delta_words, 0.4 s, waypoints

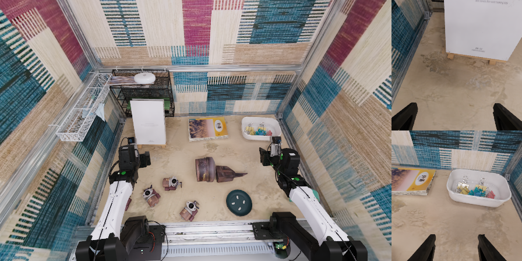R 346 712 448, -6 41 91, 100 -3 8, 49. L -304 723 423, -18 63 76, 98 7 18, 89. Camera 895, -1 78 63, 100 1 0

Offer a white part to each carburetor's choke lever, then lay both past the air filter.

R left 83 down 39 near 90 tipnear 20 ccw 33 tipright 17 close 19 L left 60 down 16 near 122 tipnear 26 cw 9 tipleft 3
